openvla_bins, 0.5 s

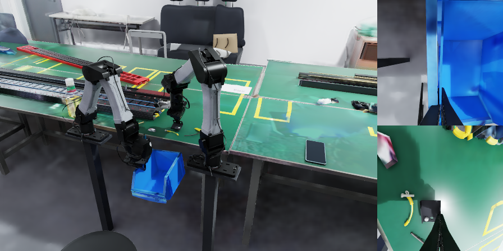R -54 -26 1341, -1 65 76, 36 -70 61, 2. L -203 194 1252, 22 68 69, 93 6 -35, 3. Camera 689, 0 -87 -50

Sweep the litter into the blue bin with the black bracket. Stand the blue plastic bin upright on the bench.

128 130 129 127 128 128 0 129 127 129 128 128 128 0
